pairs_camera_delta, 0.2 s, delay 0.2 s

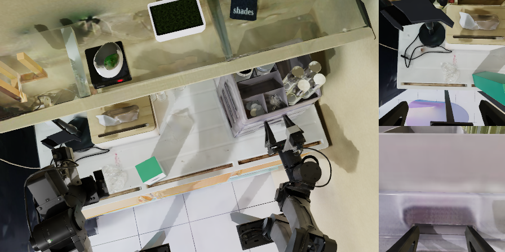R 262 -13 987, -32 -92 21, 95 -31 8, 58. L -272 139 826, -12 -22 97, 96 -26 6, 92. Camera 1096, 0 -22 -98

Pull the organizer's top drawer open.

R: position x=+0 y=+0 z=+4 rotation rx=-0.5 ry=+0.3 rz=+0.5 grip=+14 | L: position x=+0 y=+0 z=+0 rotation rx=+0.0 ry=+0.0 rz=+0.0
